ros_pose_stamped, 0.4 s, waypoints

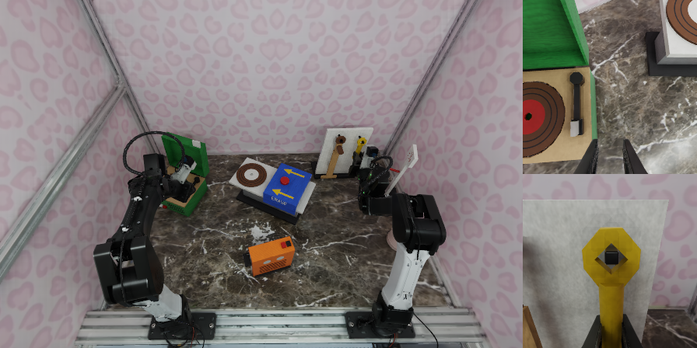R 570 -333 184, 100 3 4, 3 -100 0, 17. L 406 319 174, 55 -29 -78, -46 -89 1, 23. Camera -111 64 887, 64 -1 -77, -1 -100 0
right_pose: {position: {x: 0.5700, y: -0.3325, z: 0.1837}, orientation: {x: -0.692, y: -0.009, z: -0.722, w: 0.009}}
right_gripper: {position: 0.0165}
left_pose: {position: {x: 0.4063, y: 0.3188, z: 0.1736}, orientation: {x: 0.918, y: -0.219, z: 0.320, w: 0.082}}
left_gripper: {position: 0.0230}

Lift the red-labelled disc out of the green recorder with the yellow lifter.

right_pose: {position: {x: 0.5390, y: -0.3337, z: 0.1906}, orientation: {x: -0.693, y: -0.012, z: -0.721, w: 0.010}}
right_gripper: {position: 0.0000}
left_pose: {position: {x: 0.3855, y: 0.2697, z: 0.2154}, orientation: {x: 0.915, y: -0.233, z: 0.319, w: 0.086}}
left_gripper: {position: 0.0283}
